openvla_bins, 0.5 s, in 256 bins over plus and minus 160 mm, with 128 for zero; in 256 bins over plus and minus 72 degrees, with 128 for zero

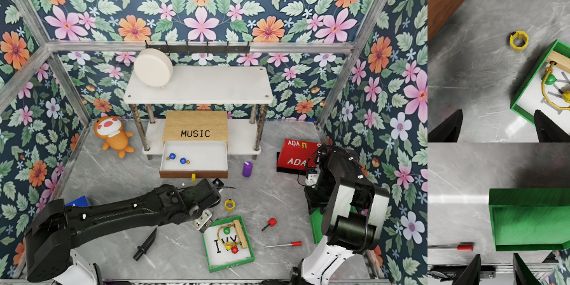R 355 237 853, 0 81 59, 100 -1 1, 37. L -41 219 808, 21 24 95, 71 63 -32, 82. Camera 883, 1 -64 -76

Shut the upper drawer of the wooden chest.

128 128 128 128 128 128 103 79 91 139 158 120 81 221
